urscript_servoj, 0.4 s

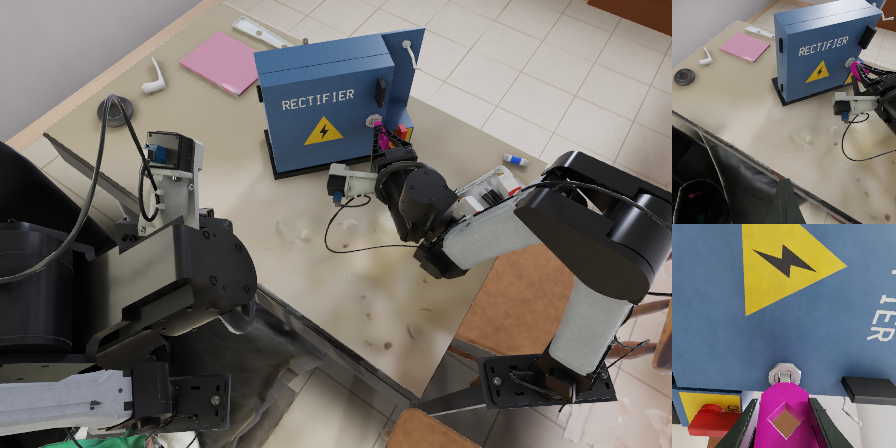R joints 43 111 37 73 32 -95, 394 -63 144, 98 19 0, -1 8 100, 36. L joints -78 55 73 -80 -49 -55, 161 173 301, 80 -14 -58, -17 -99 0, 0. Camera -60 53 693, 46 -5 -88, -6 -100 2
servoj([0.7545, 1.9292, 0.6489, 1.2764, 0.5589, -1.6553]) # right
rq_move(156) # right
servoj([-1.3563, 0.9576, 1.2774, -1.3972, -0.8586, -0.9556]) # left
rq_move(255) # left

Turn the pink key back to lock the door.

servoj([0.6831, 1.9035, 0.6053, 1.2979, 0.3597, -1.5745]) # right
rq_move(115) # right
